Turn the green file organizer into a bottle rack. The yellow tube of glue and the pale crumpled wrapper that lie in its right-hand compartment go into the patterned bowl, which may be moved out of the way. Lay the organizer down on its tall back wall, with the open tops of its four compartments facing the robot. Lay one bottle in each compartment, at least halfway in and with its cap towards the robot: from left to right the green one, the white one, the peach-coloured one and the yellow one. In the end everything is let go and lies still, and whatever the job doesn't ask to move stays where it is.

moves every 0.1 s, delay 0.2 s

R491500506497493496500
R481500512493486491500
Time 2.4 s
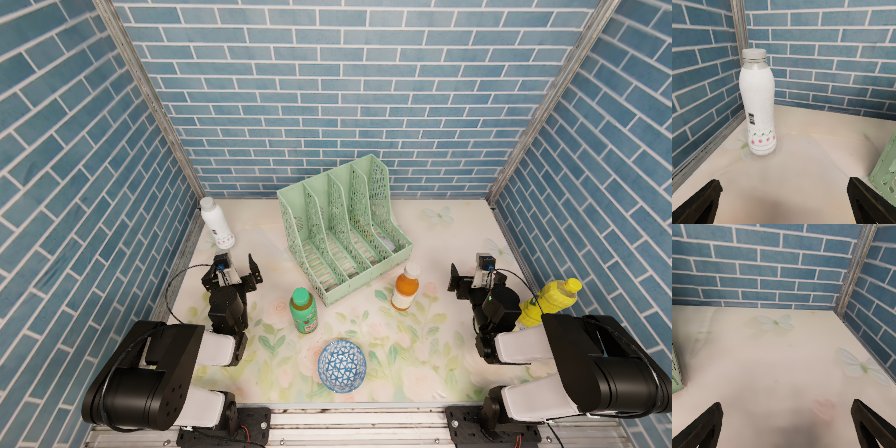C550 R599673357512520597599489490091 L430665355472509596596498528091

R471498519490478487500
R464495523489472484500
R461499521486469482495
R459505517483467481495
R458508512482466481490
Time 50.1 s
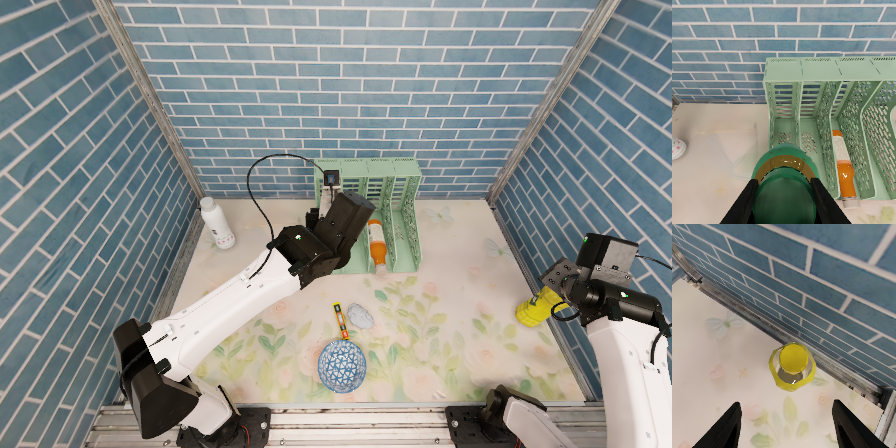C550 R633640323557569544560503420064 L497619359496544590600499504038

R501499495
R501498497
R501498498
R501498499
R501498500
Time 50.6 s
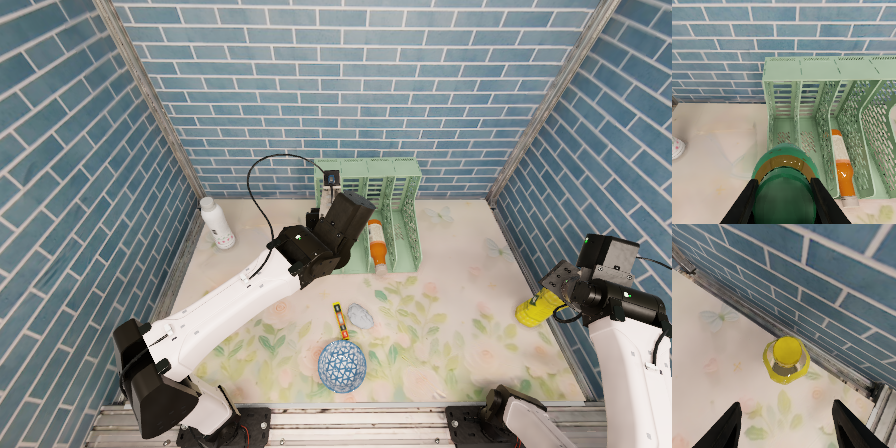C550 R633641322556571542560500420064 L497619359497545589600499504038

hold
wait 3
L500506505504499499490
L499513511508499498490
L499522514509499498490
L498521516511499497490
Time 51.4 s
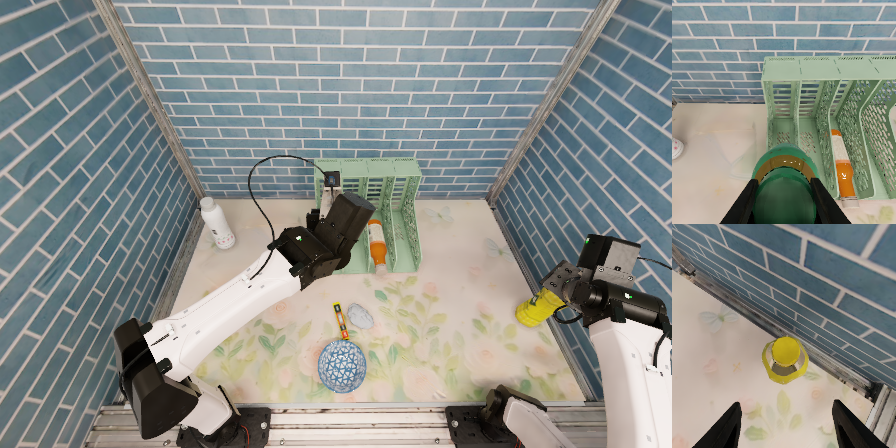C550 R633640321557571542559500420064 L498623360497544590600499503038

L498515519513499496490
L500511522515499494490
L501511526517499494490
L503515530518499494490
L504526534517499495490
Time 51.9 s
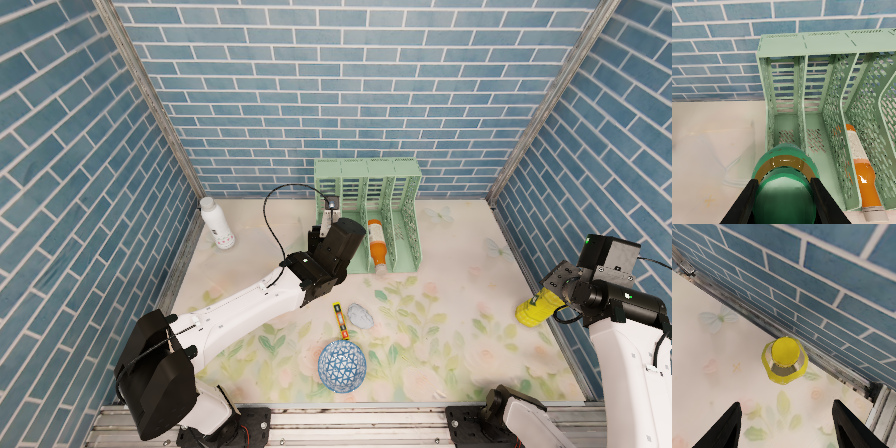C550 R633640321557570542559500420064 L496639364497537593600501503038

L504537537515499497490
L503538533511500498490
L503532528509500498490
L505524519507501496490
L505522511504500496490
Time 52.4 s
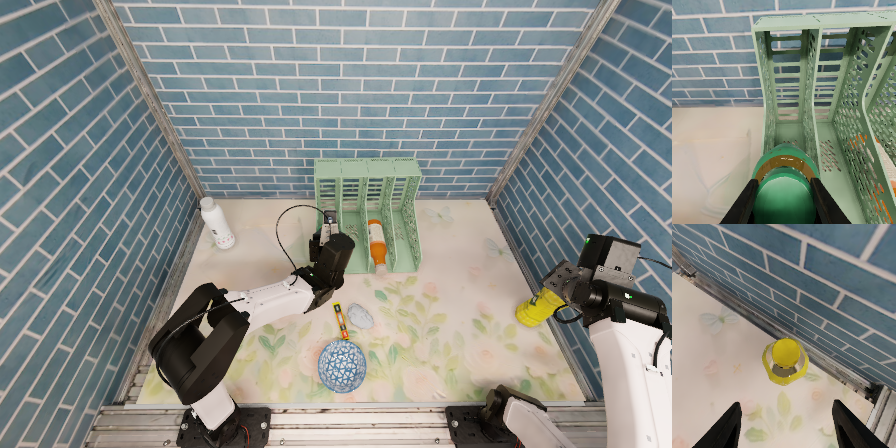C550 R633640322557570543559500420064 L495658375494528596600503505038

L504525495499500496505
L504535480493500497500
L503547470488501498500
L505558463483502501500
L507569461479505503500
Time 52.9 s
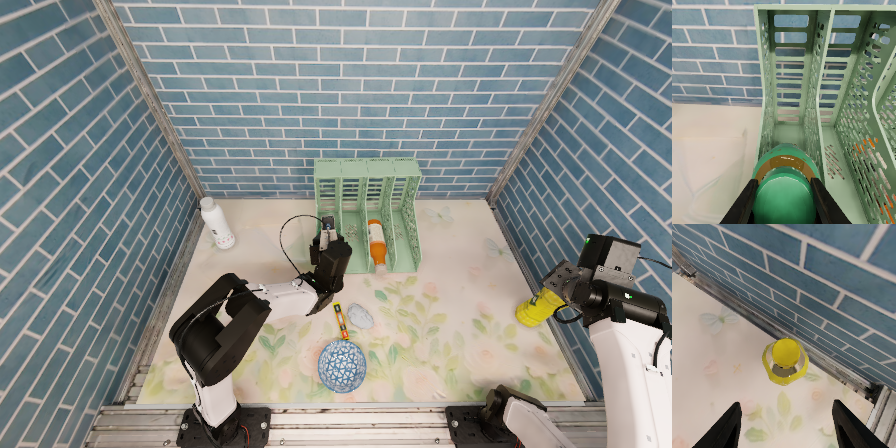C550 R633640322557570543559500420064 L495661376493523597600496509038

L506577462477505504500
L504582465475506506500
L502586468474506507500
L501591471473507509500
L500595471472508511500
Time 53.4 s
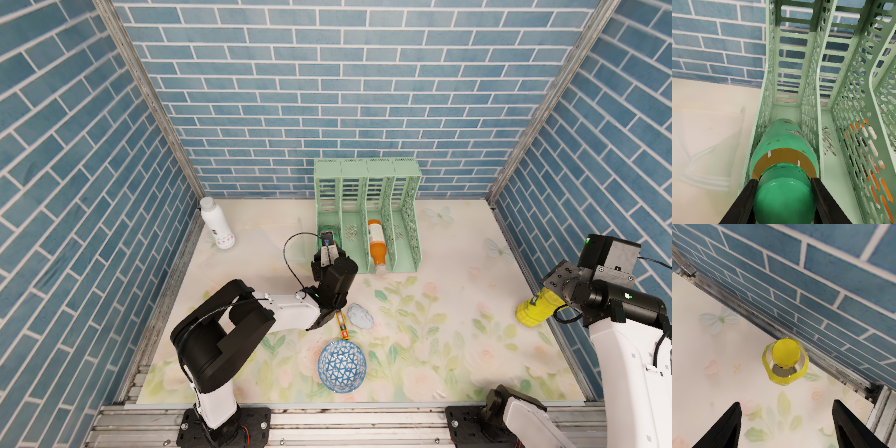C550 R633640322557570543559500420064 L497669367493528596599488511038

L498589474473508513500
L497578475476508513500
L496563478479507512500
L495557479481506512500
L495555480481506512518
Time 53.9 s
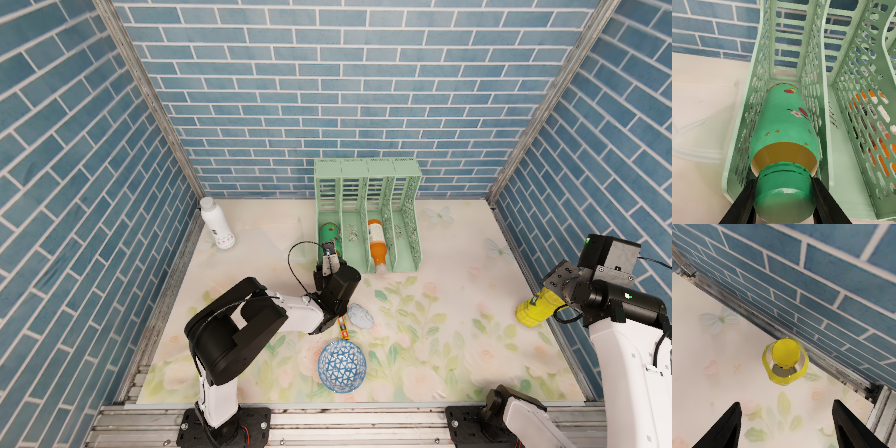C550 R633640322557570543559500420064 L498679365495535593599489510038

L495554480482506511518
L494547482484505511512
L493533486488503509500
L494518492493501506500
L495508495496500504500
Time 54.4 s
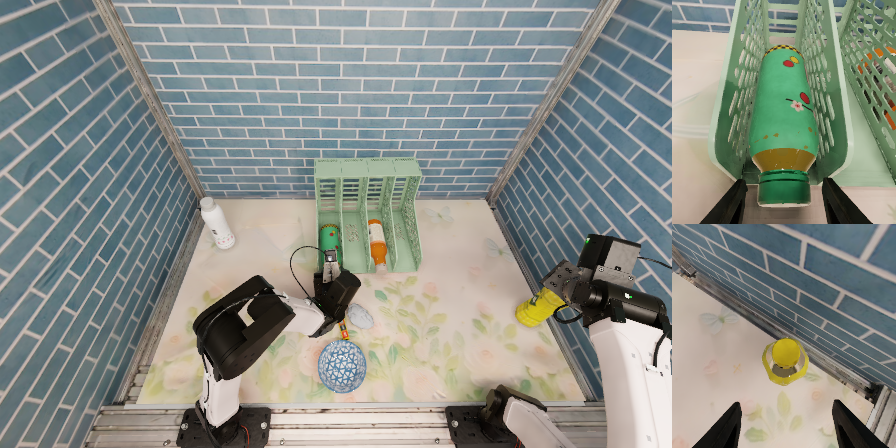C550 R633640322557570543559500420064 L498691361498547588600496505055

L496492490498499503500
L497478484499499503500
L499463475497499500500
L499449471495497497500
L498460471486493495495
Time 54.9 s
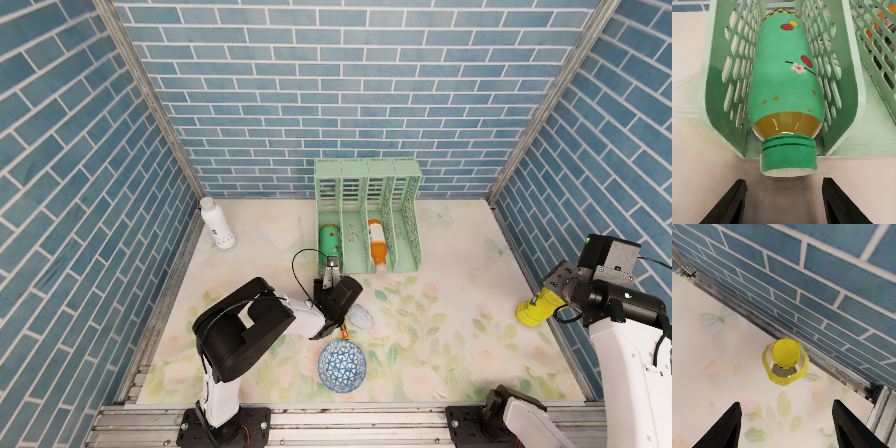C550 R633640322557570542559500420064 L499691355498553585600500502055

L499478471477490495494
L499496470469488495490
L497506463463488496493
L496510459461487497494
L497512457459486497500
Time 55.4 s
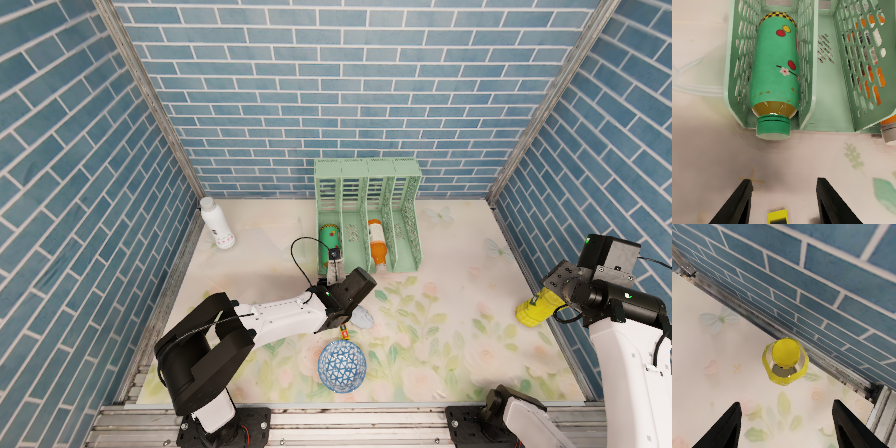C550 R633640322557570542559500420064 L502680347498569573599492510046

L496512458461486499500
L495509459463486499500
L493504470474489500500
L491501481484493501500
L490499489492496502500
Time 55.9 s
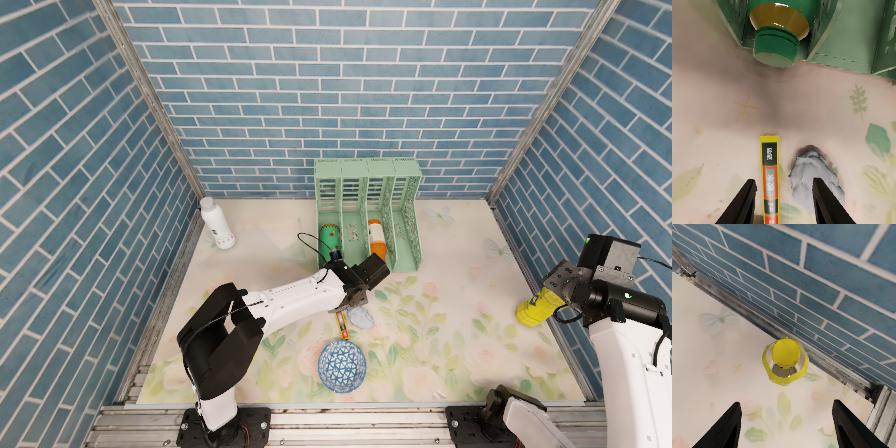C550 R633640322557570542559500420064 L506683334496593536596494526042

L493497496496497502500
L495496500498498501500
L496495502
L497496503
L498497503
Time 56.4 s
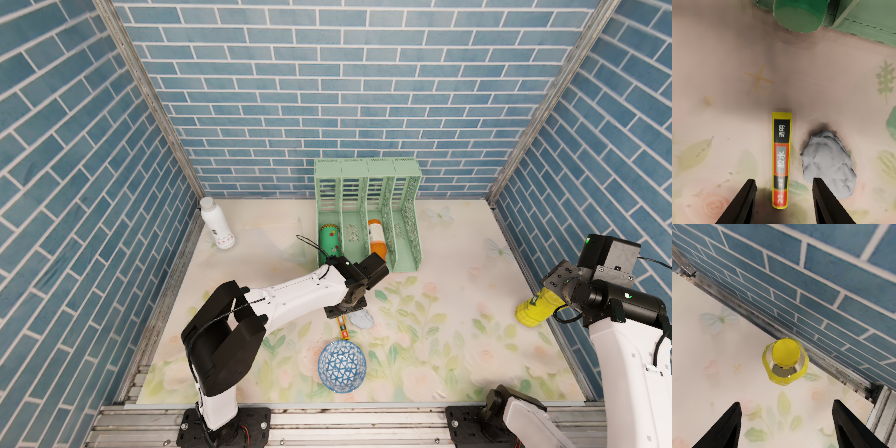C550 R633640322557570542559500420064 L504683330494597525595498530042

L499499502
hold
hold
hold
L498508504501503500500
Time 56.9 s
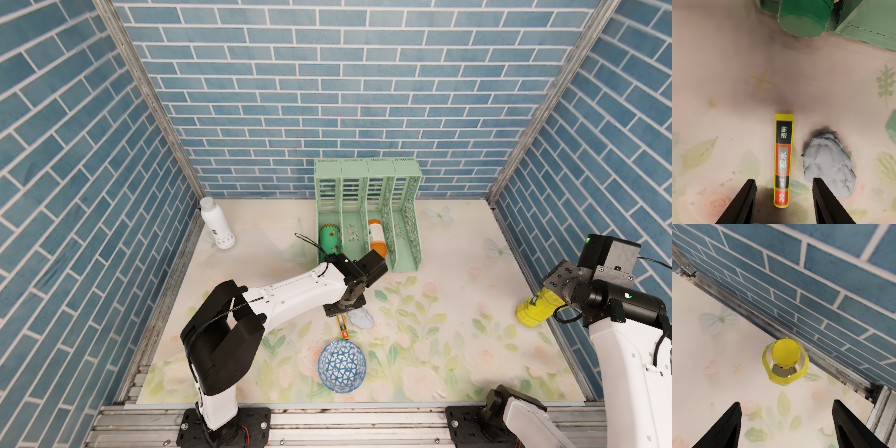C550 R633640322557570542559500420064 L504682331494597525595498531042

L495517506501505500500
L494529509501506500500
L493538508500507501500
L497538509500506500500
L501535509501505499500
L503527508501504498500
L503522506502503498500
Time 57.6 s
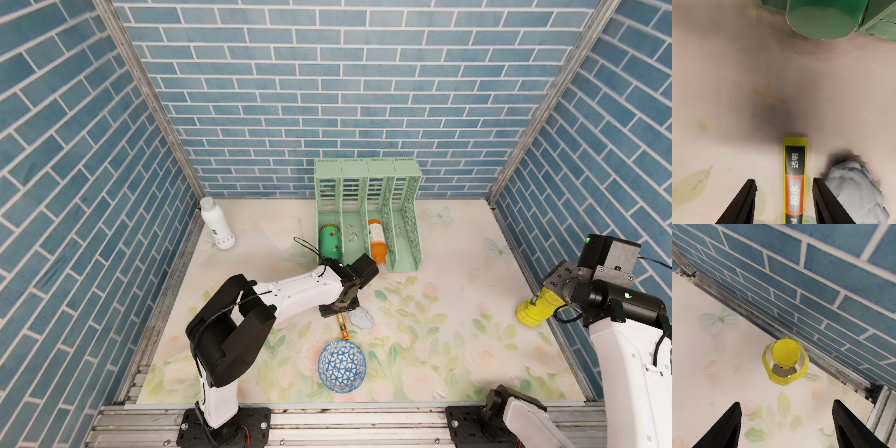C550 R633640322557570542559500420064 L500693334493597525596500528042

L503517504501503498500
L501516503
L500515502
L499514500
L499511498
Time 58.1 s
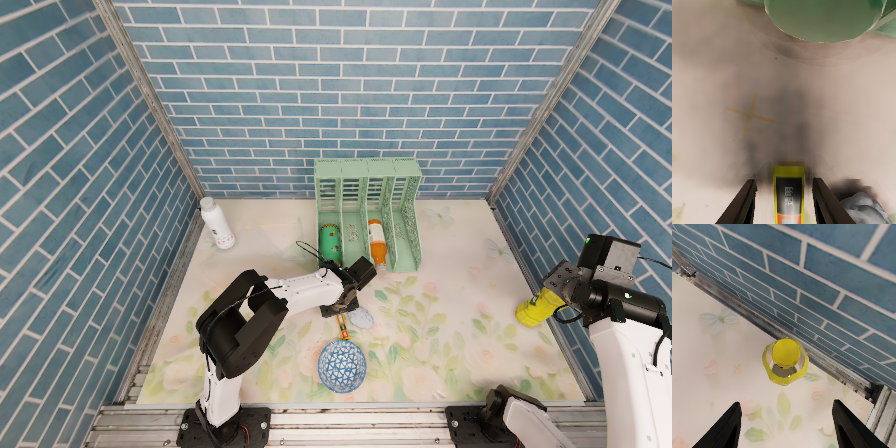C550 R633640322557570542559500420064 L501700337495596527597498526042

L497512497
L497512497
L497511497
L497512497
L497512497
L497511497
L497511497
L497511497499501501465
L497511497499501501465
L499511497499501500484
